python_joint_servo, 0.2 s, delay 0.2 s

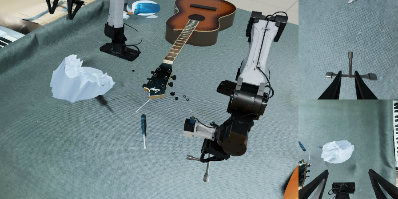R joints -12 77 97 -84 -6 -11, 273 -351 298, 44 1 -90, 0 -100 -1, 95. L joints 9 115 81 -50 24 83, 397 303 43, 16 -39 -91, -96 -26 -5, 32. Camera 927 421 716, -65 -39 -66, -52 85 1
right.servo_j([-0.213, 1.342, 1.697, -1.474, -0.099, -0.187])
right.gripper.move(0.095)
left.servo_j([0.156, 2.003, 1.413, -0.877, 0.419, 1.445])
left.gripper.move(0.032)

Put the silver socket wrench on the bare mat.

left.servo_j([0.155, 2.077, 1.410, -0.873, 0.408, 1.434])
